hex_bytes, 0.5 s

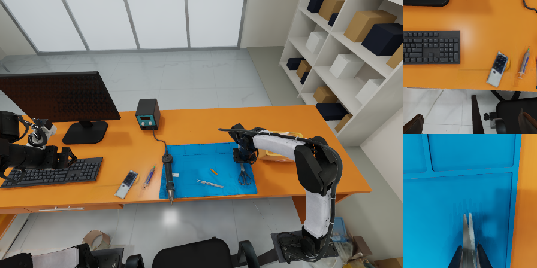R 191 772 471, 4 98 19, 100 -4 -1, 12. L -470 494 309, -3 89 46, 100 0 7, 92. Camera 806, -1 76 65, 100 1 0

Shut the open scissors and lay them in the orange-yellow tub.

98EAB54F26E9880C36FFF800800800800800800000
